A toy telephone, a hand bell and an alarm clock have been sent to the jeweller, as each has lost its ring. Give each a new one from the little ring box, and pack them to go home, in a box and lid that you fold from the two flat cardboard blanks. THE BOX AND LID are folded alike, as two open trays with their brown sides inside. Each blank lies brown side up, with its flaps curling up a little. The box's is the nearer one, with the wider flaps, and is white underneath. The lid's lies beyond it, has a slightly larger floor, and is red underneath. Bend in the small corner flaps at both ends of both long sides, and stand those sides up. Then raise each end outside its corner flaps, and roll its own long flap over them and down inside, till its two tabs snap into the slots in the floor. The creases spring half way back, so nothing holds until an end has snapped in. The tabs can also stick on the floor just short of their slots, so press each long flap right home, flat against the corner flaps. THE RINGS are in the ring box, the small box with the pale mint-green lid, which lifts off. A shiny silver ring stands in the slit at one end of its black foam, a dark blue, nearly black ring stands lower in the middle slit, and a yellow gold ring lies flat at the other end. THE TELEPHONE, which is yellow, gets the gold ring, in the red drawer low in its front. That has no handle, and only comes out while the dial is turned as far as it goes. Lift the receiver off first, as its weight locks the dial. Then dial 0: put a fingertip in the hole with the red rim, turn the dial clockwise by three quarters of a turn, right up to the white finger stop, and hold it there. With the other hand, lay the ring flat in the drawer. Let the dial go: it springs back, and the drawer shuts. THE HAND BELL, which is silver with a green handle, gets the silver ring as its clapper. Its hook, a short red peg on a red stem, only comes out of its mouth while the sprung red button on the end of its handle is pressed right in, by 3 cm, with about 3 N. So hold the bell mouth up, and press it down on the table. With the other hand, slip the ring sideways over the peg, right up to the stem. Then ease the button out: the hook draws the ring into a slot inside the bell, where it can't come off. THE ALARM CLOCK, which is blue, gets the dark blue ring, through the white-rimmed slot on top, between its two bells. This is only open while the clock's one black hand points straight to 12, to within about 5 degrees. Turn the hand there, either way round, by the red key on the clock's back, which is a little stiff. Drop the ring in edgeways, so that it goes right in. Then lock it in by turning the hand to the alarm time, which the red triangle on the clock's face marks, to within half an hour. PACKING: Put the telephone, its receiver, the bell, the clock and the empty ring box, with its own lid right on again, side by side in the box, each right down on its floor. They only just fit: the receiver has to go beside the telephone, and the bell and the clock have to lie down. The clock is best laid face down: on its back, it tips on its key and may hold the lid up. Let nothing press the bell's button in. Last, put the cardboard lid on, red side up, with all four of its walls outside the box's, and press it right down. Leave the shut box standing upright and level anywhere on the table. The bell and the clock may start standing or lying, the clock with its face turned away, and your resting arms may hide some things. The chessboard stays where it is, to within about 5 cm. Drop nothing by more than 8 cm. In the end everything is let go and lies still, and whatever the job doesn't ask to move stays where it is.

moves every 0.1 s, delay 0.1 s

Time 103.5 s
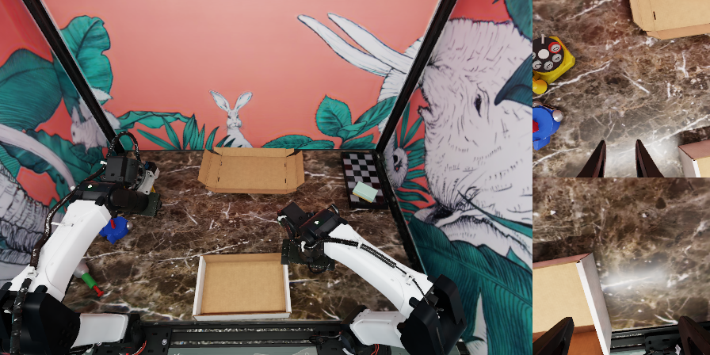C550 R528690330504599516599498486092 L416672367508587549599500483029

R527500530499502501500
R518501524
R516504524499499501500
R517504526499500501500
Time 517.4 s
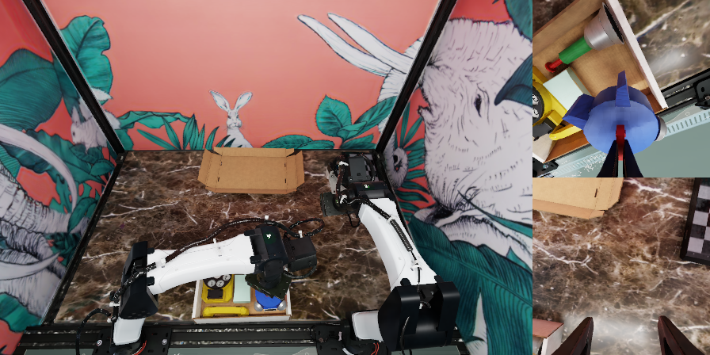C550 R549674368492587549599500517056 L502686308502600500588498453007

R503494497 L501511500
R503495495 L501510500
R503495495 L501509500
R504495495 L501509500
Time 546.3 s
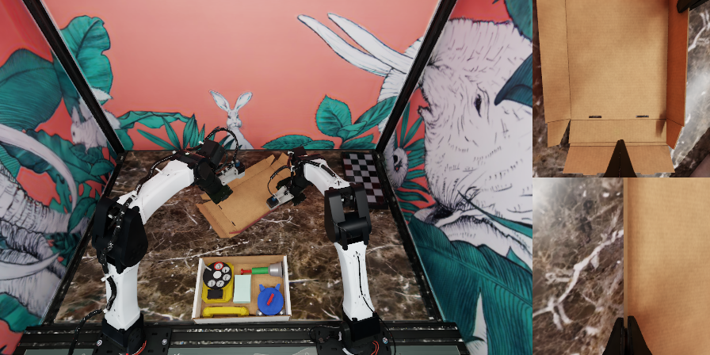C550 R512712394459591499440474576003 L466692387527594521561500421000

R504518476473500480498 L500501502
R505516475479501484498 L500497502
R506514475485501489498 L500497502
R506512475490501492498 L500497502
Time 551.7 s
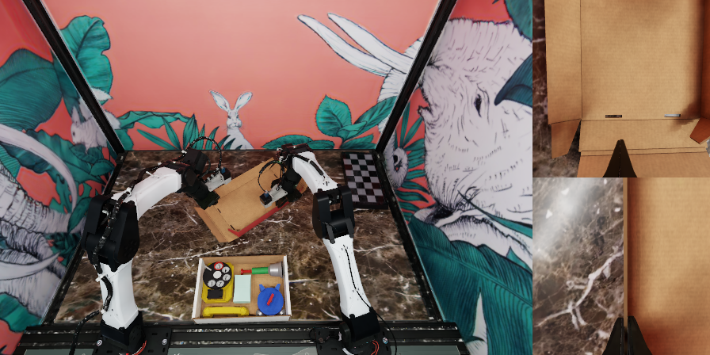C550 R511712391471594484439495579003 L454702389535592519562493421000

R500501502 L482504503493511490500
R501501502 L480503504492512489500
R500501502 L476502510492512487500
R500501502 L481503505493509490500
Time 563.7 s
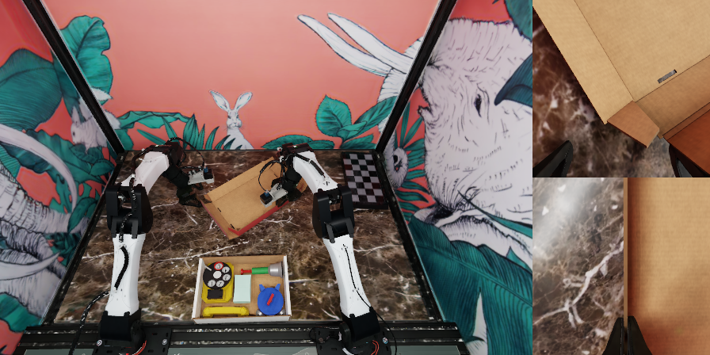C550 R511712392470594485439494579003 L438714403548588495512488402090

L513497491495503494500
L513497491496503494500
L512497491496503495500
L511498492497503495500
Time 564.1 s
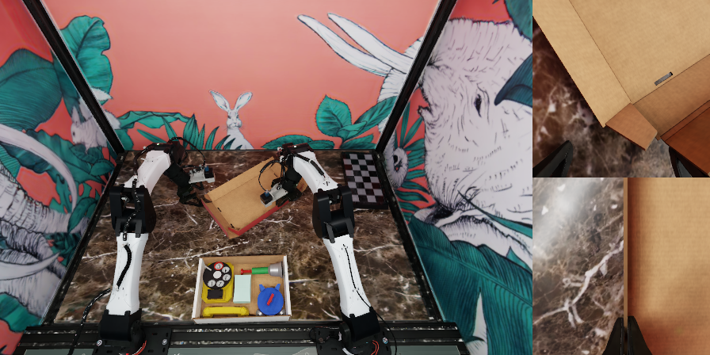C550 R511712392470594485439494579003 L439714403548587492511485402090

L511499492497502495500
L510499492497502495500
L510499492497502495500
L510499492497502495500
L510499492497502495500
L510499492497502495500
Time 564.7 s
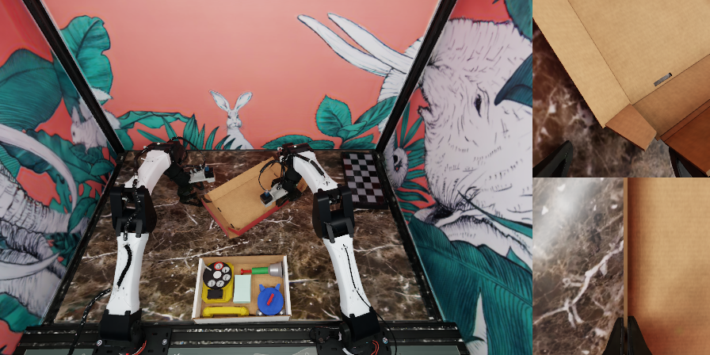C550 R511712392470594485439494579003 L439714403548587492511485402090

L510499492497502495500
L508500493497502496500
L505500496
L502501498
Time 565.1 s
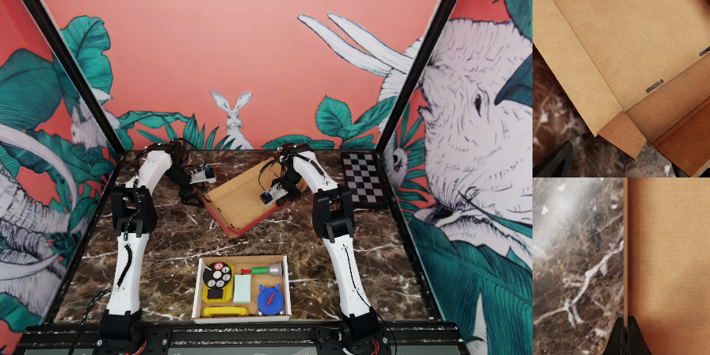C550 R511712392470594485439494579003 L441713401552585490509483402090

hold
hold
hold
hold
hold
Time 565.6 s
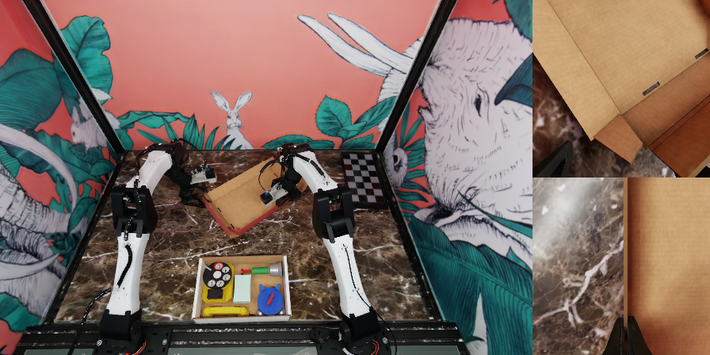C550 R511712392470594485439494579003 L442713400553584488508481402090

hold
L499500502
L499500502
L499500502
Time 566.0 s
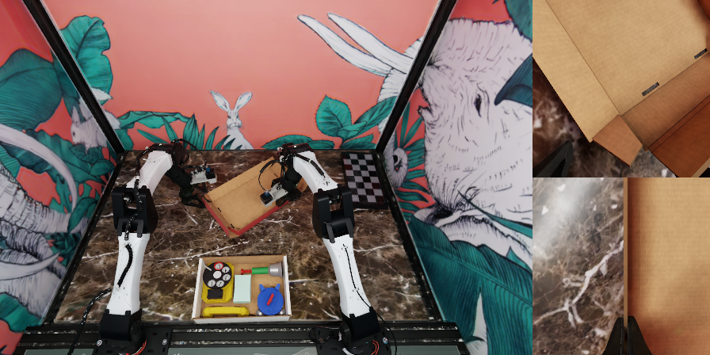C550 R511712392470594485439494579003 L442713400553584488508481402090

L499500502
L499500502
L504498494506504503500
L510495487511508506500
L514491483516513508492
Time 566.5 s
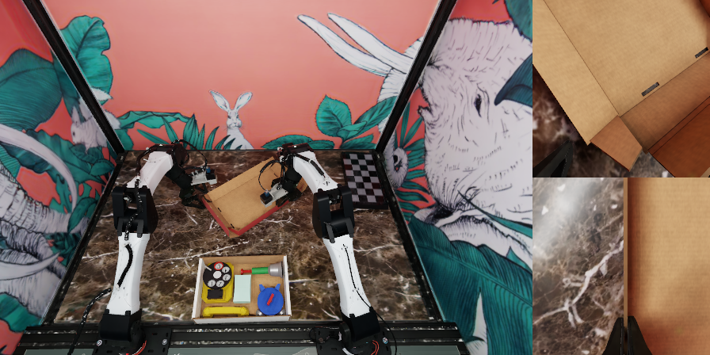C550 R511712392470594485439494579003 L442715399553584487507481402090

L515486487519515510492
L512486494517513507495
R498501502 L514486492513513505494
R498501502 L515487490511514504494
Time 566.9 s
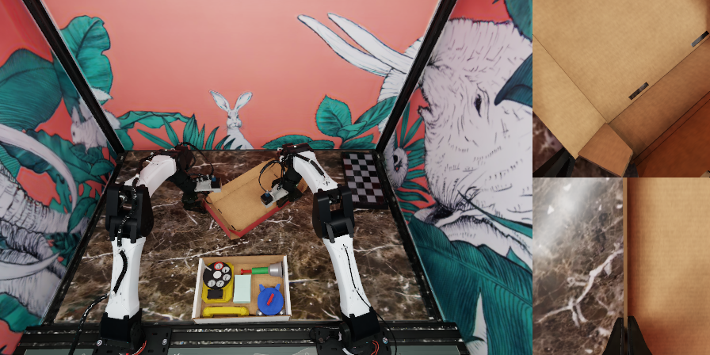C550 R512712391471594483438495578003 L445714395543590494497494400081

R498501502 L514487490504509502494
R498501502 L512486490498504499500
R498501502 L511486492491497495494
R498501502 L512487494485492492495
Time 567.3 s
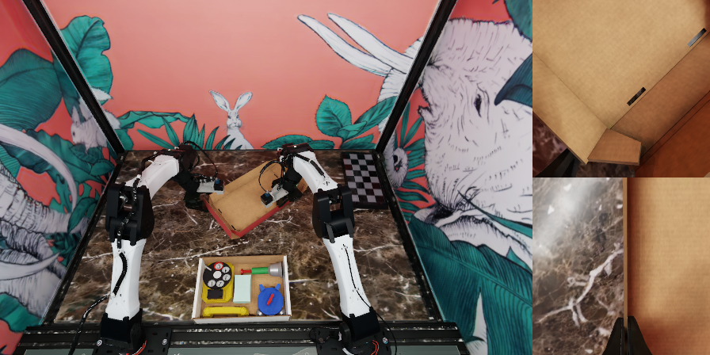C550 R512712391471594483438495578003 L447712395540591496491499400074

R498501502 L512491494481487489495
R498501502 L512492495480483487500
R498501502 L512490494480480485500
R498501502 L512488495480478485500
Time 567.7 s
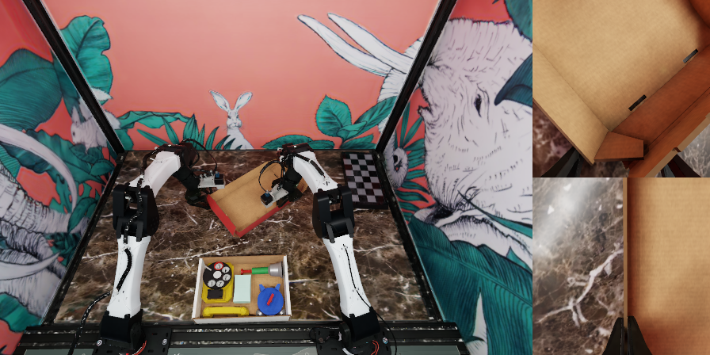C550 R512712391471594483438495578003 L448711396546588488500486401068

R498501502 L512487496480477484500
R498501502 L512487498479477484500
R498501502 L510489498484483488500
R498500502 L508490498489489491500
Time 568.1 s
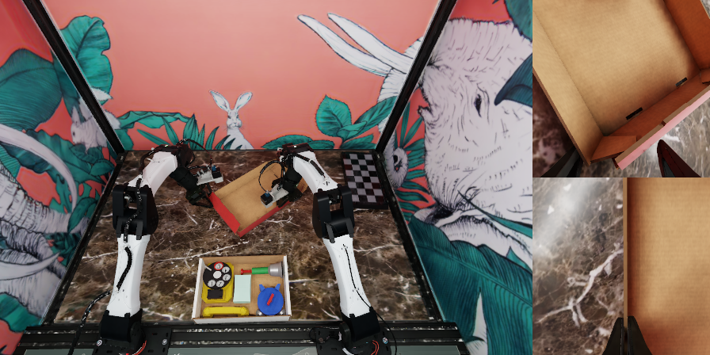C550 R512712391471594483438495578003 L450710396558580485517470406068

R498501502 L507491498494493494500
R498501502 L506492498496495495500
R498501502 L505493498496496495500
R498501502 L505493498497497495500
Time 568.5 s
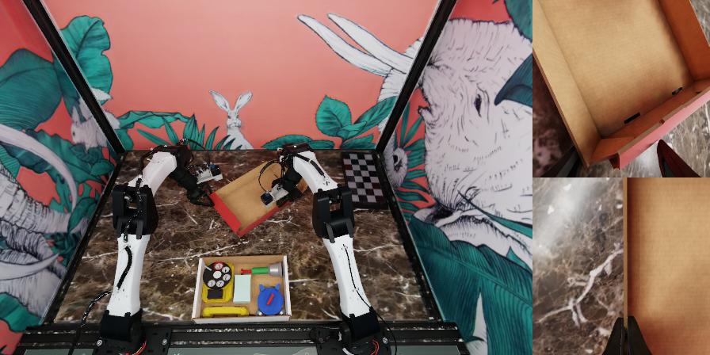C550 R512712391472594483438495578003 L450710396561578485521465409068

R498501502 L505493497497498495500
R498501502 L505493497498498496500
R498501502 L505493497498498496500
R498501502 L505493497498498496500
R498501502 L505493497498498496500
R498501502 L505493497498498496500
R498501502 L504493498498498496500
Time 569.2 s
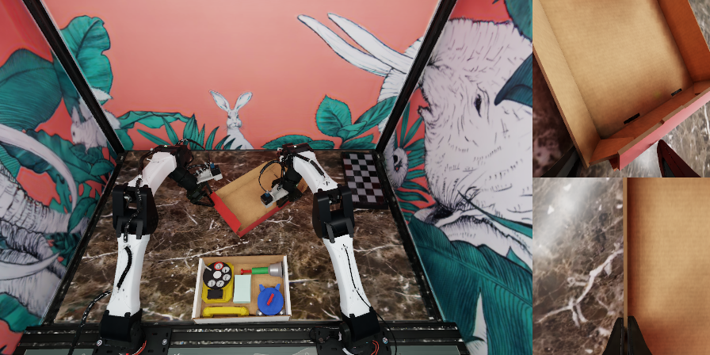C550 R512712391472594483438495578003 L450709396562577485522464409068

R498501502 L504493498499499497500
R498501502 L503494498
R498501502 L503494498
R498501502 L503494498
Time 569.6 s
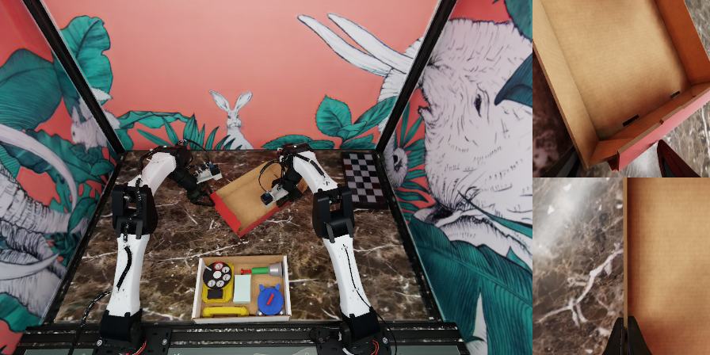C550 R512712391472594483438495578003 L451709396564575485523462410068

R498501502 L503494498
R498501502 L503494498
R498501502 L503494498
R498501502 L503494498
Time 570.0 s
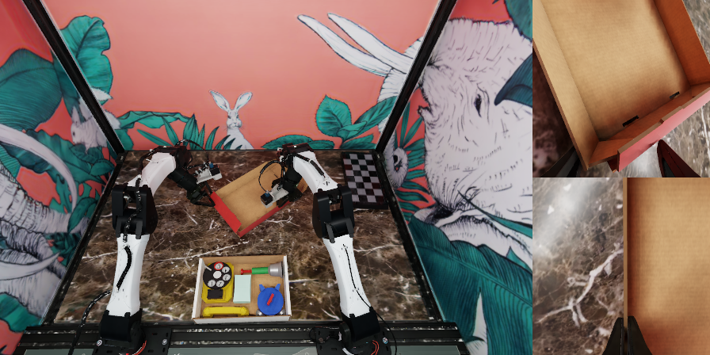C550 R512712391472594483438495578003 L451709396564575485523462410068

R498501502 L502494498
R498501502 L502494498
R498501502 L502494498
R498501502 L503494495
R498501502 L504493493
R498501502 L504493492
